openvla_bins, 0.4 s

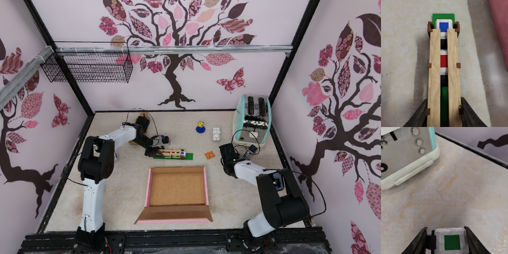R 270 179 928, 57 5 82, 65 58 -49, 47. L -148 138 1006, 64 52 56, -4 76 -65, 39. Camera 879, 0 -65 -76

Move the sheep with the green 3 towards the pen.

128 132 133 128 128 129 100 128 128 128 128 128 128 55
